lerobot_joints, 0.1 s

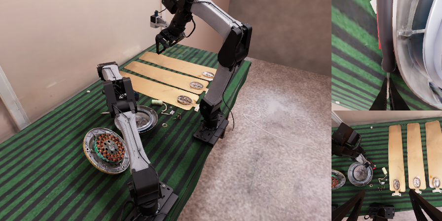R joints -13 76 98 -83 -6 -12, 276 -275 315, 48 1 -88, 0 -100 -1, 95. L joints -35 154 145 -75 2 105, 434 -81 21, 7 -9 -99, -64 76 -11, 6. Camera -240 488 700, 43 -65 -63, -83 -56 0
{"right_j1.pos": -13.0, "right_j2.pos": 76.1, "right_j3.pos": 97.5, "right_j4.pos": -83.2, "right_j5.pos": -6.4, "right_j6.pos": -11.6, "right_grip.pos": 100, "left_j1.pos": -35.1, "left_j2.pos": 154.1, "left_j3.pos": 144.8, "left_j4.pos": -74.6, "left_j5.pos": 2.2, "left_j6.pos": 104.9, "left_grip.pos": 7}

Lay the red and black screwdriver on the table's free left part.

{"right_j1.pos": -13.0, "right_j2.pos": 76.1, "right_j3.pos": 97.5, "right_j4.pos": -83.2, "right_j5.pos": -6.4, "right_j6.pos": -11.6, "right_grip.pos": 100, "left_j1.pos": -33.3, "left_j2.pos": 152.0, "left_j3.pos": 145.9, "left_j4.pos": -72.3, "left_j5.pos": 2.6, "left_j6.pos": 100.7, "left_grip.pos": 0}
